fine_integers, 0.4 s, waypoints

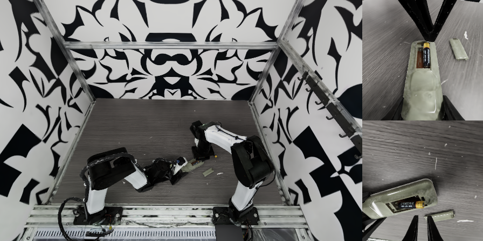R 253 -165 53, -9 2 -100, 17 -98 -3, 11. L 218 -74 12, 43 -77 -48, -87 -48 0, 50. Camera -135 -49 871, 62 -1 -78, 0 -100 1
25304,-16453,5304,-30996,-2748,1386,1094,21768,-7421,1230,20085,-11872,11951,4955

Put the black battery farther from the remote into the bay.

25987,-16899,5635,-31036,8898,-610,812,21778,-7424,1238,20090,-11867,11953,3834
